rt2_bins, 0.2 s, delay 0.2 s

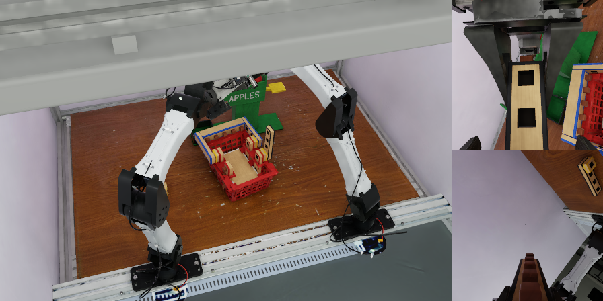R 371 39 332, -11 90 -43, -69 -38 -62, 31. L 332 73 353, 73 -46 -50, -67 -36 -64, 70. Camera -598 311 1164, 65 -19 -74, -27 -96 1

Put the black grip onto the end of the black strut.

0 128 128 128 128 128 128 255 130 127 125 127 128 128 54
